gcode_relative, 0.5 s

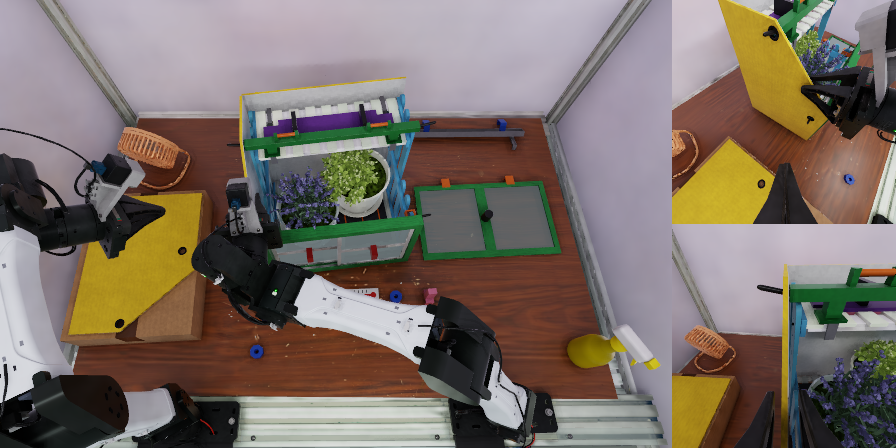R 355 161 244, 97 10 -21, 10 -100 0, 21. L 310 301 294, 45 -68 -58, -80 -60 7, 0. Camera 9 11 875, 42 0 -91, -2 -100 -1

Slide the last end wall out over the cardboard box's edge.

T1 G91 G1 X-14.8 Y-3.4 Z1.6 A0.0 B0.0 C-0.4 S21.8
T2 G91 G1 X0.5 Y17.5 Z-12.4 A3.8 B3.2 C4.3 S0.0
